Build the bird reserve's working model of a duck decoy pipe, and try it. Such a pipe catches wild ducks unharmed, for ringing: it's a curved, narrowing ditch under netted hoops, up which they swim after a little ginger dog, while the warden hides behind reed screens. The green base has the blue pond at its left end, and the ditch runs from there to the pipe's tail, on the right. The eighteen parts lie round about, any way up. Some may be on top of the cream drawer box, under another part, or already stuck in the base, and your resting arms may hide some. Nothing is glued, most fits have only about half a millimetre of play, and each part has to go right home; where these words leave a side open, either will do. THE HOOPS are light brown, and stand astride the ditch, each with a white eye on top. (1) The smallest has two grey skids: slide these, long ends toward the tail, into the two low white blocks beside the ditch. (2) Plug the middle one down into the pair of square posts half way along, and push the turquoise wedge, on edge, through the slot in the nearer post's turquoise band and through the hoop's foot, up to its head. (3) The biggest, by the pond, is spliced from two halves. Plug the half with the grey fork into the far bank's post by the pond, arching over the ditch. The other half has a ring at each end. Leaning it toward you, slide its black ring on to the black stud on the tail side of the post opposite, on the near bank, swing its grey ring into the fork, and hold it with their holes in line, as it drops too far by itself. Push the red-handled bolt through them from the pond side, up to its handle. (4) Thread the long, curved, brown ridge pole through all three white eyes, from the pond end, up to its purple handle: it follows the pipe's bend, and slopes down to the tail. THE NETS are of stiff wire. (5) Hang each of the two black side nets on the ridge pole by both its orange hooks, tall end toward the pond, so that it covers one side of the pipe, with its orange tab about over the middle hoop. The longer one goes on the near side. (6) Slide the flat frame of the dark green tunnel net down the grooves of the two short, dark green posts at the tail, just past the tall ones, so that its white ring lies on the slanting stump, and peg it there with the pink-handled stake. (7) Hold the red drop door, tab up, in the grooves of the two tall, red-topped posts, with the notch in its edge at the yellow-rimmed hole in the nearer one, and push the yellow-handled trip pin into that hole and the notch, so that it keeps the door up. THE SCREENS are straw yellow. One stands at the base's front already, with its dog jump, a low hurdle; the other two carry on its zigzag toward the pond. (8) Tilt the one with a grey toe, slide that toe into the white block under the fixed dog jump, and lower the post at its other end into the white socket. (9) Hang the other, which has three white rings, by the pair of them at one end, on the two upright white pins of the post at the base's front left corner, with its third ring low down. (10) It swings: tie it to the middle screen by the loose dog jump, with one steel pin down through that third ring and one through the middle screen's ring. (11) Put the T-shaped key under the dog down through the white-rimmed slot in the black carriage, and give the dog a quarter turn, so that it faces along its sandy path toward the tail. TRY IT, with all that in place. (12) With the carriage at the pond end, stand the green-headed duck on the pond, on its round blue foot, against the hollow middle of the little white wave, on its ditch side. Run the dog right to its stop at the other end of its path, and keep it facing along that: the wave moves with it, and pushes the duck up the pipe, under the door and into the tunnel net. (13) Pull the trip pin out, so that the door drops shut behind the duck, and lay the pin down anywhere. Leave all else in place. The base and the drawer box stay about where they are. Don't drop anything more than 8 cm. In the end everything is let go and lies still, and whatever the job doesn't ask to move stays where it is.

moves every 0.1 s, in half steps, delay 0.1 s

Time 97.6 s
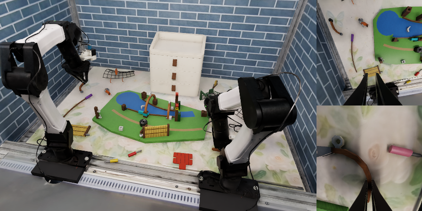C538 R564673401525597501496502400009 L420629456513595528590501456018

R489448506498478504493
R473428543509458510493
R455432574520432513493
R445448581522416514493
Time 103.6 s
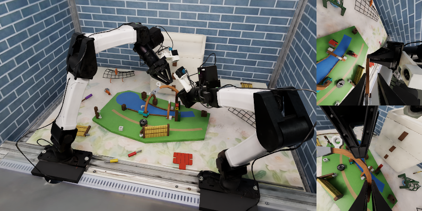C538 R520632437451549572572477565008 L514621441566566465536431437025

L513540499497500507500
L512542498496500509500
L512546497494500508500
L513546495496500509500
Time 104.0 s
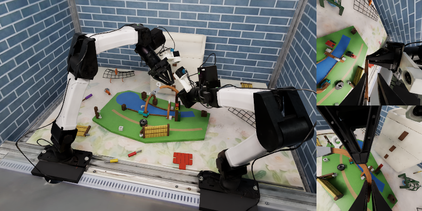C538 R520633437451550572572477565008 L516622440566566464535431437025

R499496502 L511540494496500509500
R499494502 L508540497496498509500
R499494502 L505540498493498510500
R499494502 L503540497493498510500
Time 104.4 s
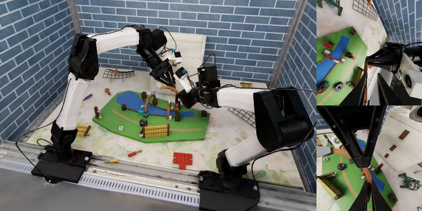C538 R520633437451550571572477565008 L517623440566566464534431436025

R499494502 L503538497493498510500
R499494502 L503538497493498510500
R499494502 L502536496495498511500
R500492504 L498530495496500509500
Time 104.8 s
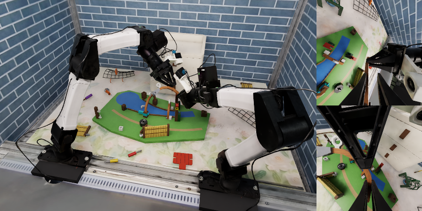C538 R520634436451551571572478566008 L518624440566566464535431437025

R499488506 L496522494497500507500
R499484506506500501493 L493514495497500507500
R499482508508500501493 L493512495498500506500
R499482508508500501493 L495508496
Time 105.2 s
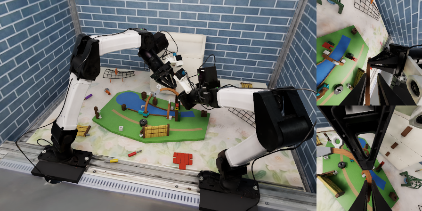C538 R520635436451552570572479566008 L518627440565567464536431437025

R499482508508500501493 L495508496
R499482508508500501493 L494506498
R499482508508500501493 L494506498498500506474
R497482507508500501493 L494506498498500504474
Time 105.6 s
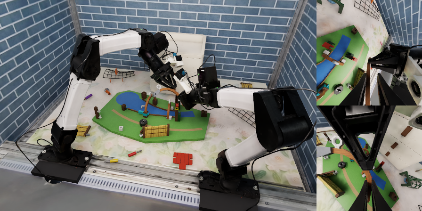C538 R520635436451552570572479566008 L517628442564569466538433436010

R497484507506500501493 L500498491496502500490
R497482507507500503493 L500494489
R499482508507500503493 L500494489
R499482508506500502493 L500494489
R497482507506500502493 L500494489
R497482507506500502493 L500494489
R497482507506500501493 L500494489
R499484508506500502493 L500494489
R499484506506500502493 L500494489
R499484506506500502493 L500494489
R498484506506500502493 L500494489
R498484506506500501493 L500494489
R498484506506500501493 L500496496498500499540
R498484506506500502493 L499498502500500500540
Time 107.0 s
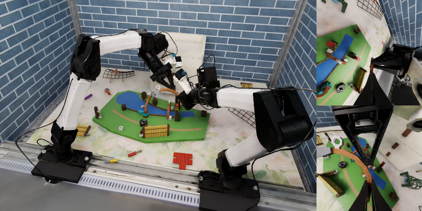C538 R520634436450552570571478567008 L517629442564569466539433437014

R499488506 L498496499498500499540
R506530487486502498493 L504488506502500494521
R510536487484504497493 L506486507503500493514
R511542485482504497493 L507482503502502490500
